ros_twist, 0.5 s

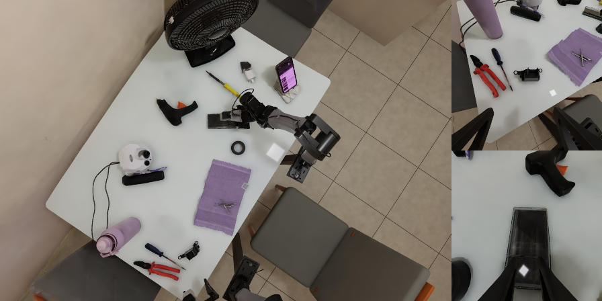R 387 -303 29, 59 38 -72, 54 -84 -1, 33. L 182 372 147, 61 -36 -71, -50 -87 1, 92. Camera 308 -123 1227, 3 -4 -100, -88 -47 0

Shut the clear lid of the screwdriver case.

right_twist: {linear: {x: 0.000, y: 0.000, z: 0.024}, angular: {x: 0.00, y: 0.00, z: 0.00}}
right_gripper: {position: 0.032}
left_twist: {linear: {x: 0.000, y: 0.000, z: 0.000}, angular: {x: 0.00, y: 0.00, z: 0.00}}
left_gripper: {position: 0.092}
